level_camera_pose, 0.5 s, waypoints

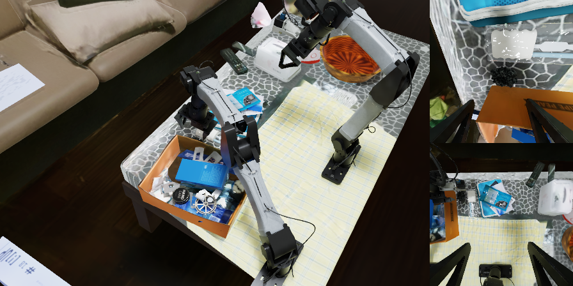R 237 747 989, -41 88 25, 55 2 83, 92. L -70 966 870, -17 99 2, 88 16 -45, 84. Camera 1060, 0 76 65, 100 0 0
R559687497459588525555502583092 L483741467483599502588516455084

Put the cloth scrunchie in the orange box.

L483760470492600503589508455086
